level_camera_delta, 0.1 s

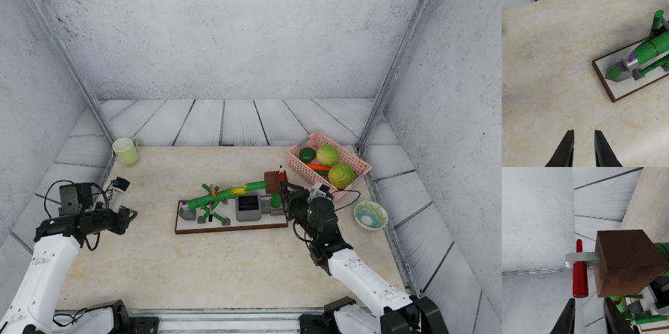R 95 643 470, -45 10 89, 4 99 -9, 27. L -367 691 407, 24 74 62, 93 0 -36, 21. Camera 881, 0 76 65, 100 0 0

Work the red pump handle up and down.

R502489516502503500499 L500500500500500500501
